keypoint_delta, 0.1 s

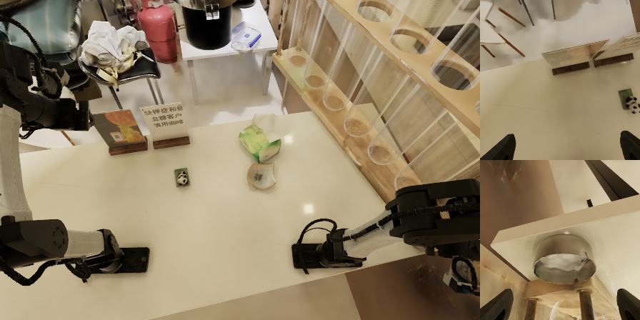R 575 766 195, 4 93 36, -100 1 9, 94. L -400 537 423, -2 88 47, 100 1 3, 94. Camera 841, 2 86 51, 100 -2 0

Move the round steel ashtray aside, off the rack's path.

R501498502497501503497495506
